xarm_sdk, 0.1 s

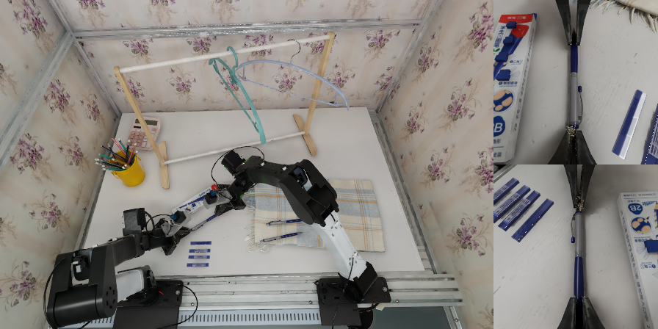R 259 108 16, -42 62 -67, 84 55 -2, 8. L 192 214 15, 41 -67 -62, -84 -54 2, 5. Camera -129 -7 923, 54 1 -84, -1 -100 -2
right.set_servo_cartesian([259.1, 108.4, 16.2, -178.3, -48.0, 121.9])
right.set_gripper_position(73)
left.set_servo_cartesian([191.6, 213.7, 15.4, 178.3, -51.5, -56.2])
left.set_gripper_position(46)

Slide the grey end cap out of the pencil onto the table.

right.set_gripper_position(0)
left.set_servo_cartesian([190.9, 217.5, 14.7, 178.9, -51.1, -56.7])
left.set_gripper_position(0)
